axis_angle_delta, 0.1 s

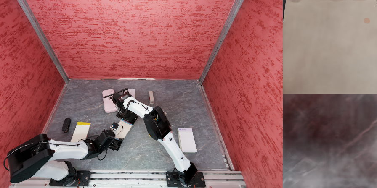R 346 25 19, 2 -1 -100, -47 -88 0, 87. L 226 90 28, 62 -32 -71, -46 -89 0, 86. Camera -114 -62 882, 63 0 -78, 1 -100 1

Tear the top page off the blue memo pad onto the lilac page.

right rotation: -0.60 0.71 0.37 0.1; gripper: 4.6
left position: -0.1 0.0 0.9; gripper: 8.2
